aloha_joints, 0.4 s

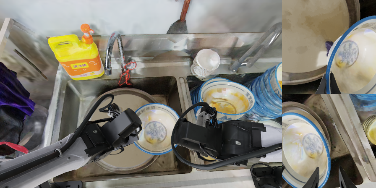R joints 72 103 73 -49 13 101, 150 -59 276, 27 12 -96, -47 -85 -24, 31. L joints -57 87 44 -22 1 -75, 175 126 235, 22 -36 -91, 26 -87 41, 5. Camera 64 119 846, 41 -6 -91, -6 -100 4
[-0.989, 1.516, 0.760, -0.390, 0.021, -1.303, 0.05, 1.262, 1.802, 1.272, -0.850, 0.235, 1.761, 0.34]

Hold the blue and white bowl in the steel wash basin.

[-0.877, 1.439, 0.686, -0.368, 0.046, -1.198, 0.00, 1.271, 1.788, 1.319, -0.933, 0.227, 1.772, 0.35]
